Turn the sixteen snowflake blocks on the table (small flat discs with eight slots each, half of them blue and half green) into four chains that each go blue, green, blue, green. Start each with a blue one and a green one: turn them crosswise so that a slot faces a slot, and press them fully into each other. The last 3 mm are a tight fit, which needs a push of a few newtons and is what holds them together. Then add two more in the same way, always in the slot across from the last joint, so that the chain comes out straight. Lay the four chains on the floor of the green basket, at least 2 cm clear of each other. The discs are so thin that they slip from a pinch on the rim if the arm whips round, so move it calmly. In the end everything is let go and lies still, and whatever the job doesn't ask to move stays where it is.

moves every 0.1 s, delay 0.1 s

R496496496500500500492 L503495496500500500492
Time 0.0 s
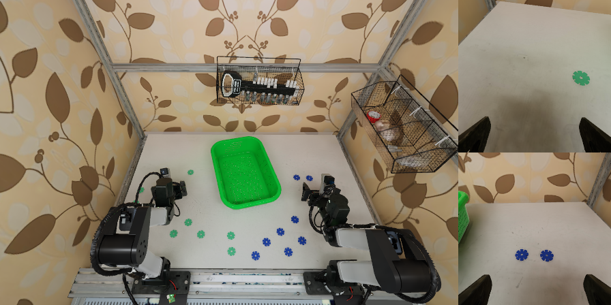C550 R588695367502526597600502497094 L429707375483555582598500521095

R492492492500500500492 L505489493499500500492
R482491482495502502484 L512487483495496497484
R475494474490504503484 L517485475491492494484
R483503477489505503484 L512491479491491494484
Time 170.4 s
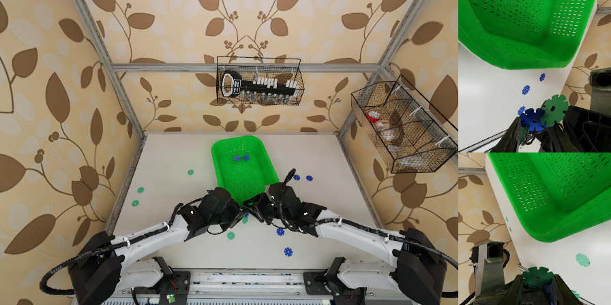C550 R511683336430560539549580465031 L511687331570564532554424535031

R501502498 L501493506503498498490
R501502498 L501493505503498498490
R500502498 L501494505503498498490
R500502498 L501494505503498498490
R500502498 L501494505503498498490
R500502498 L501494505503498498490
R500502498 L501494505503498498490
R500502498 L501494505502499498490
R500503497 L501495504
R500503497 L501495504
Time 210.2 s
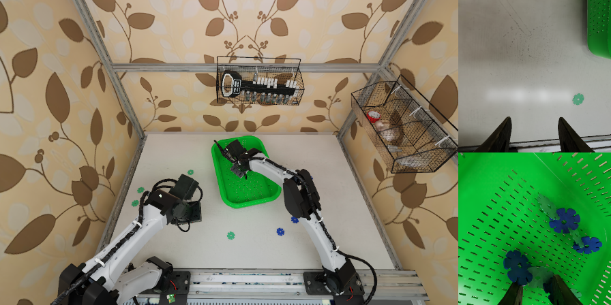C550 R512715402498587549565463566031 L463690329515596524598483508050

R498496499
R498496499
R498496500
R499496500
R499496500
R499496500
R499496500
R500496500
R500497500
R499496500500500501524 L504496498499498500533
R499496500500500501524 L507492496497497501533
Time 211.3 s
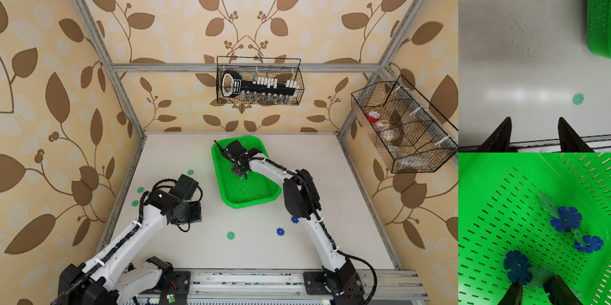C550 R512715401498587549565464567034 L463690329515596524598483508058

R499495500500500500517 L518497492494492502518
R500493502 L526502490491486503500
R500489501 L529512487489481505500
R501485501 L527517487488477506500
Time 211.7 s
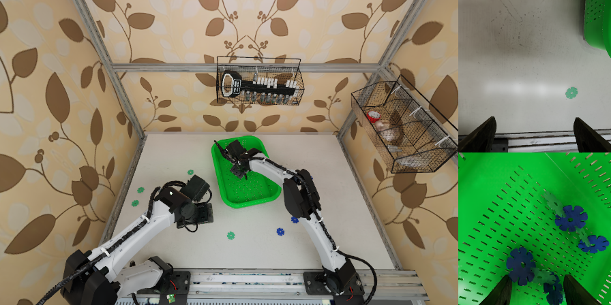C550 R511715401497588547565466568054 L470691325512598516598486513083

R501477498 L525520489488475507500
R501469495 L526521490489474507500
R501459492503502502500 L527523491492479505500
R500453489504504503500 L528525491496484503500
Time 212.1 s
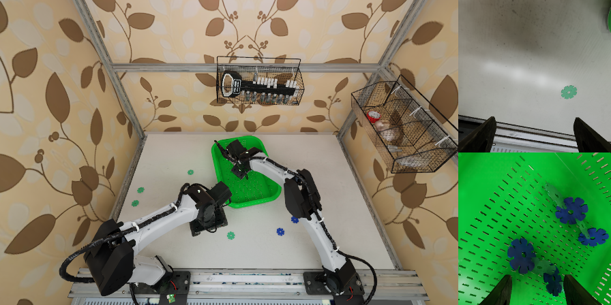C550 R513713399499589545564466569054 L479699320502600502595497532083

R500454486503506503500 L527524493498488501500
R503462480501511503500 L527528495500491500500
R507469475498517503500 L526534497500493499500
R508477479498517502500 L520529498500495499500
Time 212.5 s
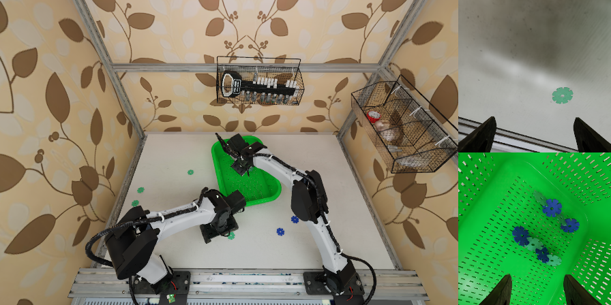C550 R512700394497588547569468565054 L488707318500600499591500541083

R511475476498521503500 L513528500500496500500
R513471475499524504500 L509526502
R515467470499527506500 L504520501
R516465467499529506500 L500513499
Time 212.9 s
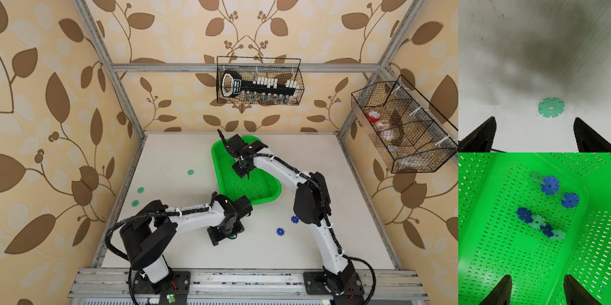C550 R515695386502591541581474553054 L493716319501600500590499544083

R518471465498530506500 L498506498
R520479463497530505500 L497503497
R522486461495530504500 L496503496
R523489461495530504500 L495503495
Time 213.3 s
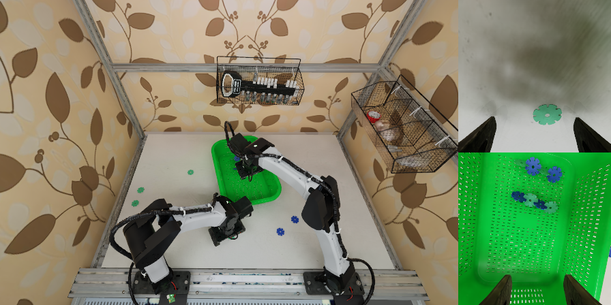C550 R518686375505593537594483530054 L494717319502600501590498544083

R522490461496530504500 L495503496
R521492459496530505500 L496503496
R520495459496529506500 L497502497
R519498460496529506500 L497502498
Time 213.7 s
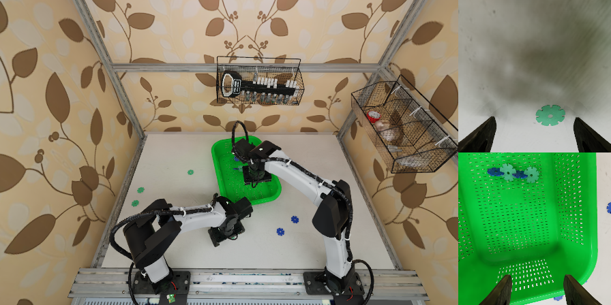C550 R525683362510595529599489501054 L494718319501600500590499544083

R519503461495529506500 L498501499
R518506462495529506500 L498501499
R518511462495529506500
R518513463496529507500
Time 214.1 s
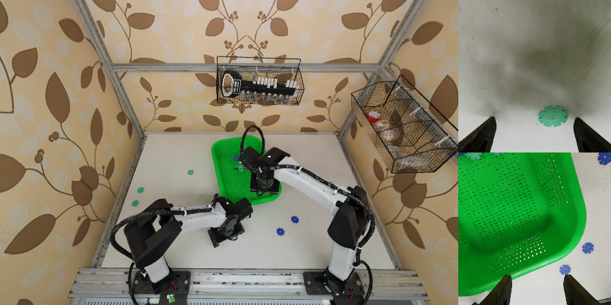C550 R531684351511597521597493478054 L493718318500600500590500544083

R516516467496529507500
R514518470497529507500
R512522473497529507500
R513526474496529507500
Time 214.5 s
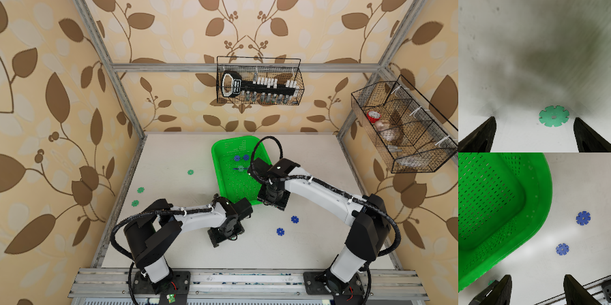C550 R538688339510599513588497453054 L493718318500600499590500544083

R512528477496529507500
R512529480497529508500
R511532483497529508500
R511534486497529507500
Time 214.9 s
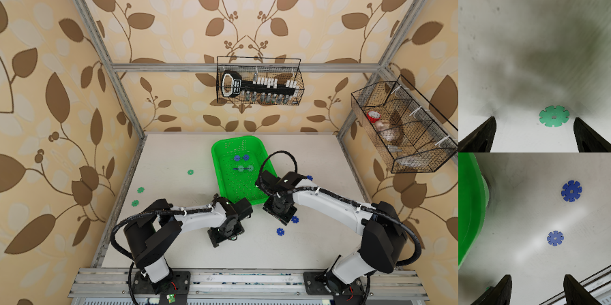C550 R542697330506600505573499432054 L493718318500600499590500544083

R508535490498524506500
R506532494499518504500
R504528497500513503500
R503522500500509503500
